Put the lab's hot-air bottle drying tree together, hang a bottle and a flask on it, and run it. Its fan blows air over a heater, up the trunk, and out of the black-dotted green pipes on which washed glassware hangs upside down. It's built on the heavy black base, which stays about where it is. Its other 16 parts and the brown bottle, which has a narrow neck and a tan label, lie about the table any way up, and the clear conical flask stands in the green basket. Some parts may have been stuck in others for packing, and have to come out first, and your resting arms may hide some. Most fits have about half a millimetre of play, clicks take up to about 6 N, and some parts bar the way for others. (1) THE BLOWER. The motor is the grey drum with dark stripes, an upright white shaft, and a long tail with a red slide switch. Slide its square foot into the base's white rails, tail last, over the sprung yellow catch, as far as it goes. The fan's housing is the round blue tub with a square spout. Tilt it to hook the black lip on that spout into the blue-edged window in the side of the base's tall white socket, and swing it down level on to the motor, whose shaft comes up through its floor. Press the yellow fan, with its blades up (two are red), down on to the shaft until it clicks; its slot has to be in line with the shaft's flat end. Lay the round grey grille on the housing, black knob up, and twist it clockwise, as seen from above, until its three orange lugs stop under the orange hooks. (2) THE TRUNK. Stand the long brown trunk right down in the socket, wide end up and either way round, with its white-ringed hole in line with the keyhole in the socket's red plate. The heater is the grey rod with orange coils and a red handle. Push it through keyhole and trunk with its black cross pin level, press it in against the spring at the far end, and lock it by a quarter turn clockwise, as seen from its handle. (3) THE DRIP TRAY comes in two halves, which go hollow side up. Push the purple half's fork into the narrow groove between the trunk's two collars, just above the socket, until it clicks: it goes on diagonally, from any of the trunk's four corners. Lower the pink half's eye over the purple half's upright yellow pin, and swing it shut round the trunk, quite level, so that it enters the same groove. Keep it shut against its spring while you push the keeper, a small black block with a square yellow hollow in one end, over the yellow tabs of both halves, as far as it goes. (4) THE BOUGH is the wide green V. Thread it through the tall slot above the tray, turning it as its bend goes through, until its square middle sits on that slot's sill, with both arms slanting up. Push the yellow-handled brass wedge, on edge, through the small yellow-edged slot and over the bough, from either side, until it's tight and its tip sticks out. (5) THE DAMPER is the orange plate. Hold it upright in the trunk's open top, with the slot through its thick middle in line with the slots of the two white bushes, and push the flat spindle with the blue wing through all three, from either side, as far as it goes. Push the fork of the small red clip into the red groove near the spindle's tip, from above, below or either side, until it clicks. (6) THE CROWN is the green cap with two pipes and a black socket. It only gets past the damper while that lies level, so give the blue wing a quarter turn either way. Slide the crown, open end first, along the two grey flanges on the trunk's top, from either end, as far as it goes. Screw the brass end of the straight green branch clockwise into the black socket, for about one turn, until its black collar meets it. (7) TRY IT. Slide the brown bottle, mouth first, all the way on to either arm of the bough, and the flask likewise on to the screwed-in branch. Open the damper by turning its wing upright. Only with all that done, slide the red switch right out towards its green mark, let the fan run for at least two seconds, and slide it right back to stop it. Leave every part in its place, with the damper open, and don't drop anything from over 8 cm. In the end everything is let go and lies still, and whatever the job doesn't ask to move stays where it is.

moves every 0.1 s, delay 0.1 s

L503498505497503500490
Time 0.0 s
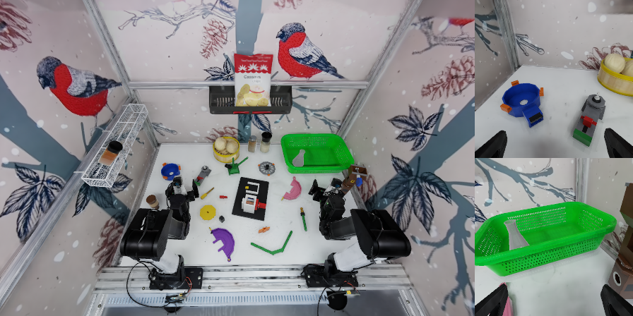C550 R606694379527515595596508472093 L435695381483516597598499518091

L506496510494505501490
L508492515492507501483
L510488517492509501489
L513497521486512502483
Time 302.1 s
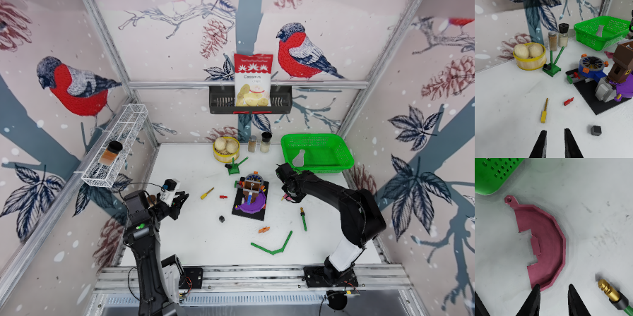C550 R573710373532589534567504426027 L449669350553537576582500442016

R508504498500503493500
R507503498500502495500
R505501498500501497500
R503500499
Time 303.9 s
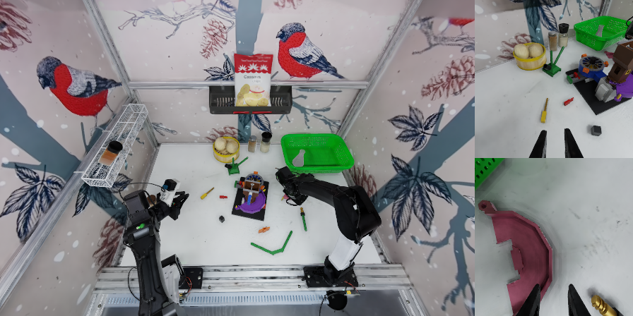C550 R577717373539587531565499424027 L449669350553537576582500442016

R502513509
R501512508
R502511507
R502510508
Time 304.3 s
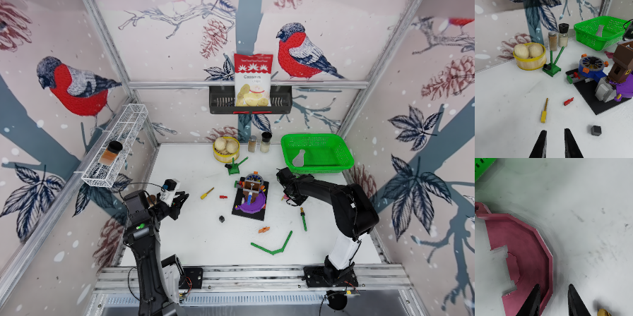C550 R579719375539587532565499424027 L449669350553537576582500442016

R502511508
R500509506
R499507504
R498504504
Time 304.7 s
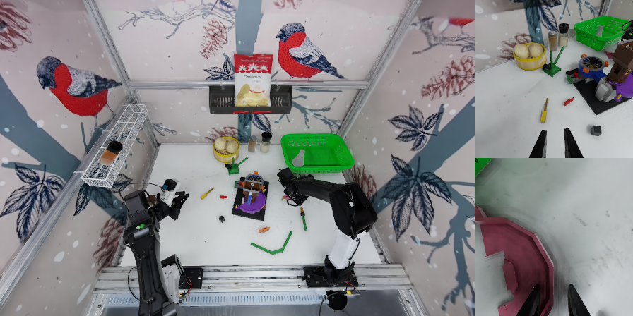C550 R579721376539587532565499424027 L449669350553537576582500442016

R498504503
R498504503
R498504503
R499503502
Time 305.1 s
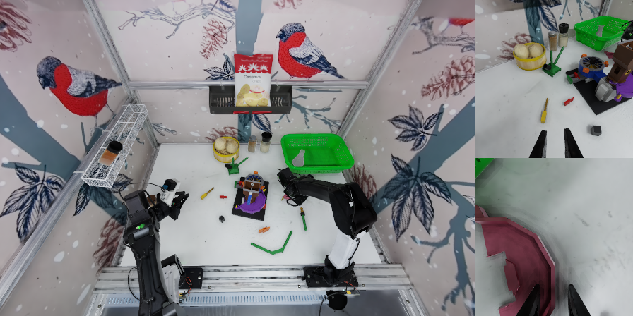C550 R579721376538587532565499424027 L449669350553537576582500442016

R499502501
hold
hold
hold
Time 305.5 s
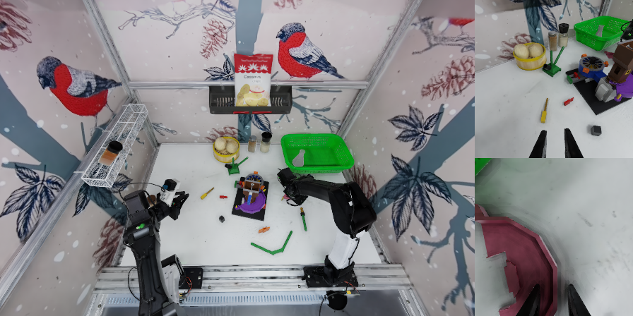C550 R579722376537587532565500424027 L449669350553537576582500442016

hold
hold
R500500500500501500473
R500500500500501500473
R500500500500500500490
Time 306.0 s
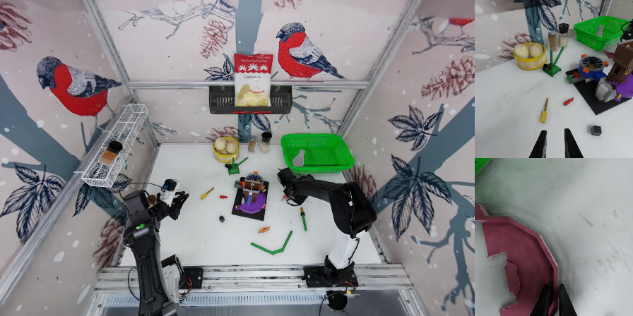C550 R579722377537587532565500424006 L449669350553537576582500442016

R500500499499500500495
R500500499500500500495
R500500499500500500495
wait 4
R496487495 L511500491492500498510
R492473491 L522501482485500497510
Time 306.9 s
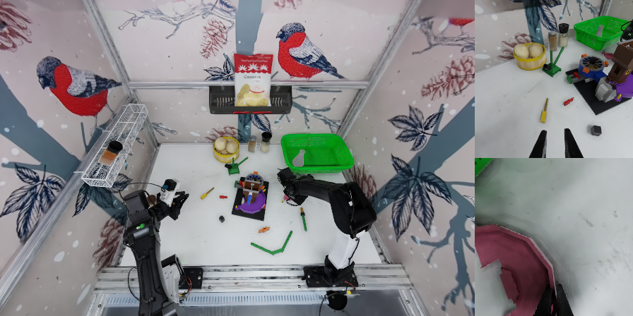C550 R579722376538587532565499424006 L450670349554540574582497442023

R494471491 L521500482485499497505
R490459491 L524499479483498497510
R489451494504501501495 L525502476479496496510
R490456497504501501495 L520502480482497496506
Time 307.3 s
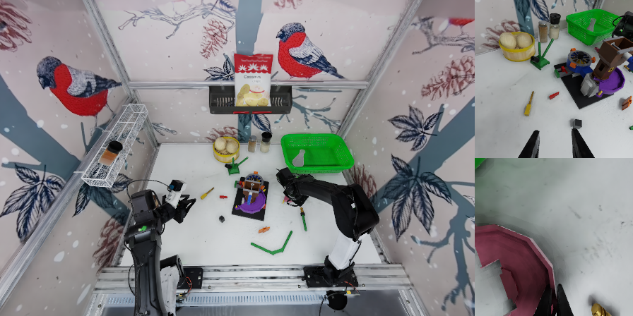C550 R576714372538588530566497425006 L460669342558549565579486440035

R494463494506495501495 L520503479479495496510
R499471490507490501495 L521504477477494496510
R501478490506490500495 L519502481482496497506
R499479492508485500495 L518502480481494497507
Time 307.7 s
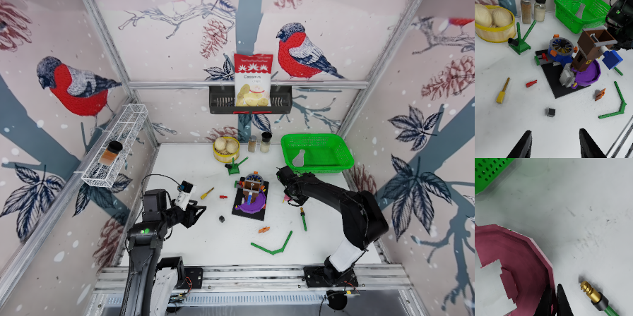C550 R576708368536587533570499429006 L468669335561557554577473442045

R496479494510481501495 L518504479478492497506
R496483496509484501495 L517501482483495498500
R495478496511482502495 L517502483482493498500
R493477498513479502495 L519505483479492498500
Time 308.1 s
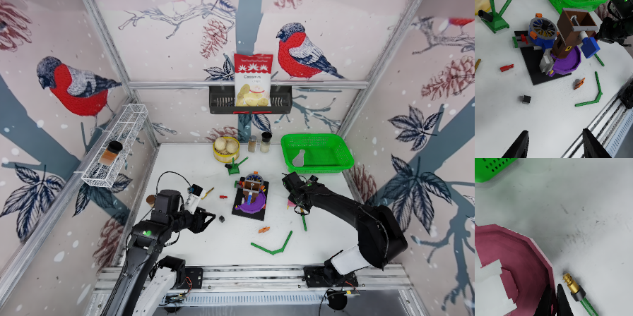C550 R577705363531586542580501440006 L474671329562565545577462449050

R494481497510482502495 L517504485483494498500
R493478496511480502495 L519504485482493498500
R491476497512477502495 L520505484480492497500
R493481497511481502495 L519502486484495498500
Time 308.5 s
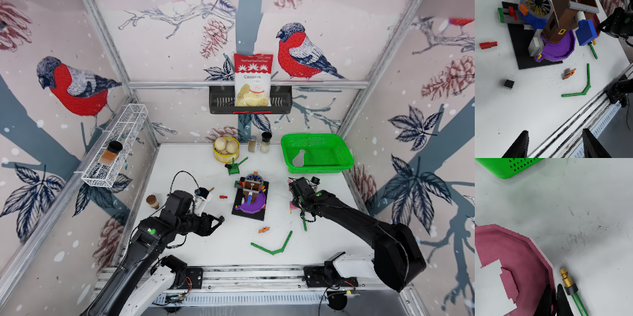C550 R578702357520583553591505458006 L483674320564572528576450458050

R493478496512479502495 L520503485483494497500
R492476496512477502495 L523502484482493497500
R493476490513473502495 L530503478480495496500
R494473488514472502495 L533503478478495495500
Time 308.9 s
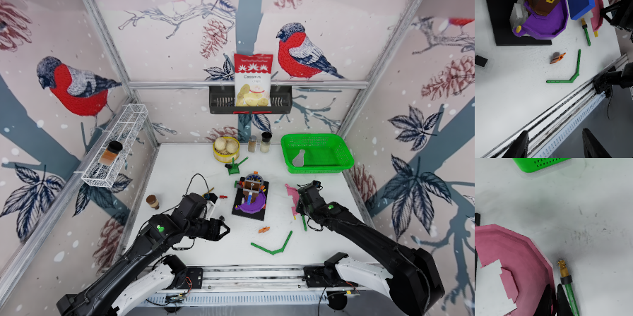C550 R578699352506579561597509479006 L490677312564576513576442471050

R492473488514471502495 L524499489486494495500
R490474488514469501495 L514495498493494496500
R488476486513468501495 L507494502497496496500
R486479484513468500495 L505494502500497497500
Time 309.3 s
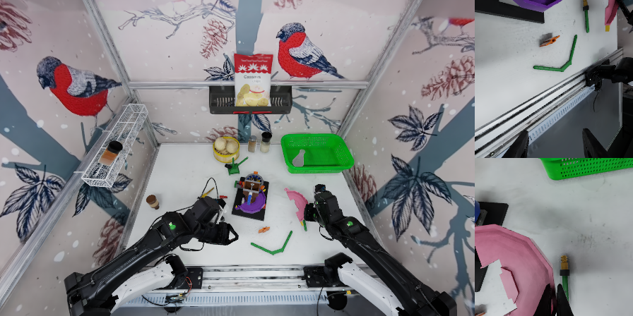C550 R578694348491572569599512501006 L494678310564576508576438480050

R481481483512467500495 L504495502
R477482482512466500495 L504495502
R472482483513466500495 L502496503
R468484483513466501495 L501497502
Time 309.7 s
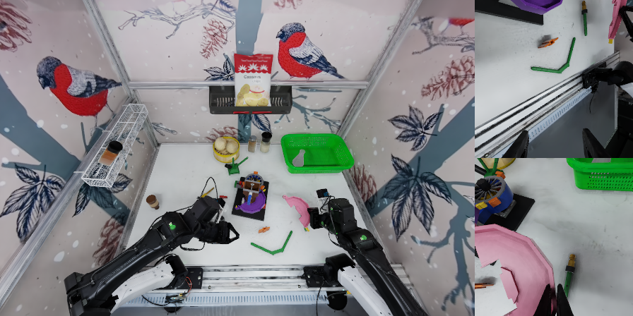C550 R576690342472566570595510528006 L495677311565575508575437482050

R461486484514466501495 L501498501
R457486486514467502495
R453486488515468502495
R449483491517469504495
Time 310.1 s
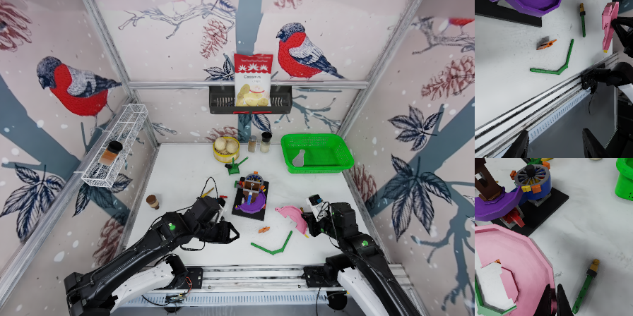C550 R565691336452563561582508556006 L495677311566575509575437481050

R449481494518470505495
R449480496518472506495
R449479497518473506495
R448477497519472507495
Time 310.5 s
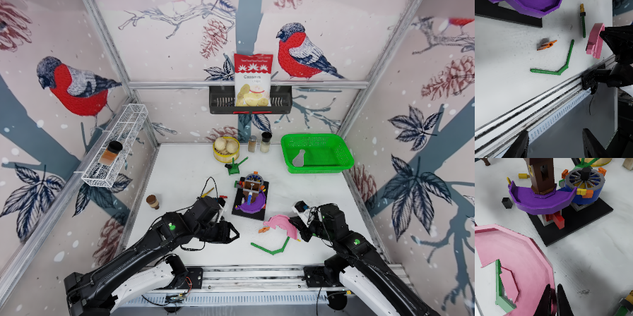C550 R549693332434559547559503580006 L495677311565575510575437481050

R448476497519472508495
R447475497520472509495
R446475495520472510495
R446473494520471511495
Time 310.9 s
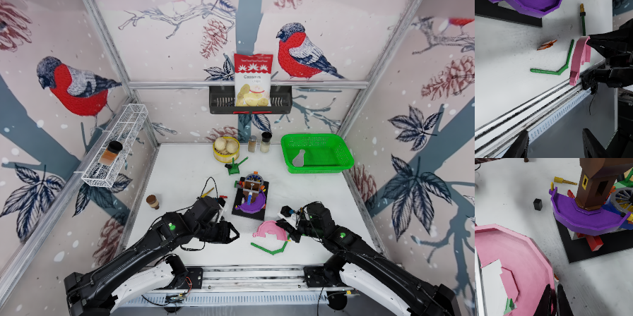C550 R537694330424556533539497592006 L495677311565575510575437481050

R461472497517479511495
R463469498517480511495
R463464498517481512495
R461466497516480512495
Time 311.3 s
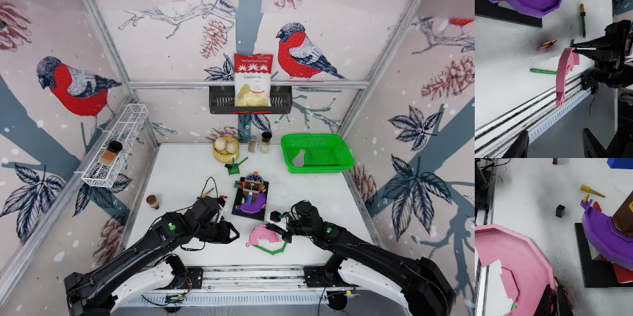C550 R528697327419554521520492598006 L495677311565575510575437481050

R469466499514485511495
R472465501513487512495
R474465500512488512495
R474468500511488511495
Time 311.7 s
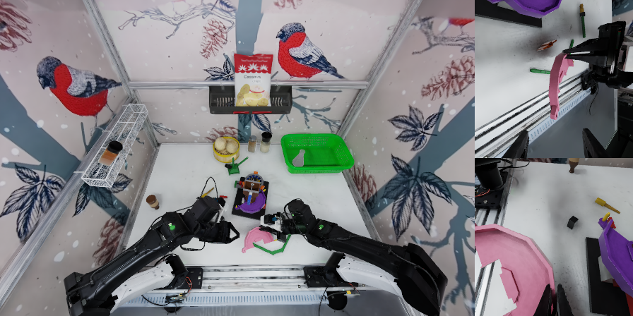C550 R521696326416552513508488599006 L495677311565575510575437481050

R476470500511489510495
R477469500510490510495
R478470500510490510495
R479470500509490510495
